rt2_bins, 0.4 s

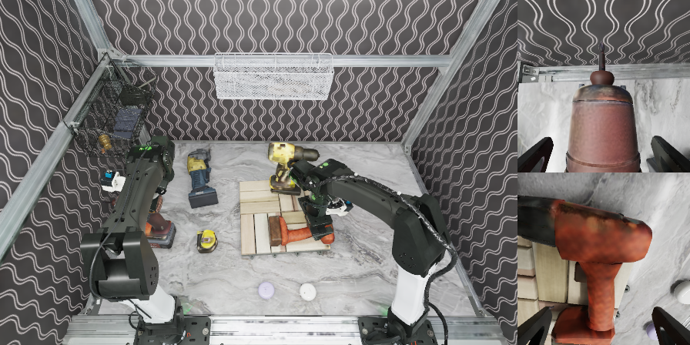R 282 -93 105, -2 -1 -100, -97 -23 3, 90. L 288 419 214, 4 61 -79, 100 -2 3, 89. Camera -134 75 876, 63 0 -78, 0 -100 0

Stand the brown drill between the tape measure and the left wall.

0 129 129 103 128 128 128 0 128 121 137 128 128 127 1
